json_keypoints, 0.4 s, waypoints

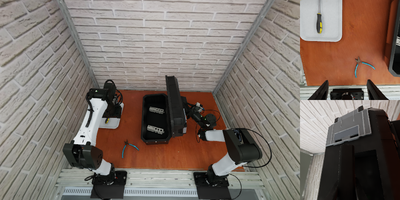R 402 -165 242, 77 61 18, 0 27 -96, 22. L 289 288 251, 17 0 -99, -1 -100 0, 59. Camera -104 79 884, 64 -1 -77, 1 -100 2
{"right": {"points": [309.8, -239.2, 221.2, 402.1, -171.3, 262.6, 402.2, -159.7, 221.9]}, "left": {"points": [269.1, 287.6, 369.5, 288.9, 248.6, 251.0, 289.3, 327.6, 251.3]}}

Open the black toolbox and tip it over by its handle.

{"right": {"points": [301.3, -241.5, 189.8, 394.6, -169.1, 213.0, 393.9, -164.6, 193.5]}, "left": {"points": [269.1, 287.6, 369.6, 289.0, 248.7, 251.1, 289.4, 327.5, 251.5]}}
